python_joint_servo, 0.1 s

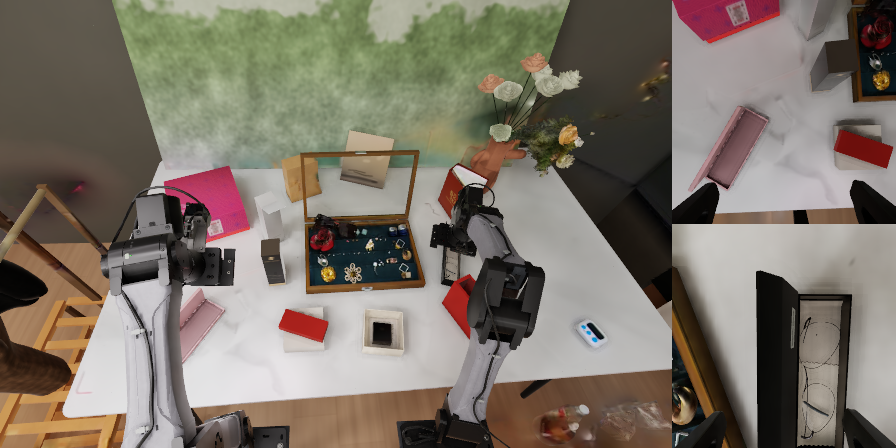R joints -13 120 100 -49 0 4, 476 -332 86, 34 -6 -94, -28 -96 -4, 80. L joints 12 77 99 -83 6 11, 278 275 310, 48 0 -88, -1 -100 -1, 92. Camera -71 43 879, 63 -4 -78, -4 -100 2
right.servo_j([-0.222, 2.094, 1.742, -0.860, -0.004, 0.069])
right.gripper.move(0.080)
left.servo_j([0.213, 1.337, 1.729, -1.456, 0.113, 0.198])
left.gripper.move(0.092)

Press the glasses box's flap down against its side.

right.servo_j([-0.224, 2.092, 1.712, -0.823, 0.030, 0.066])
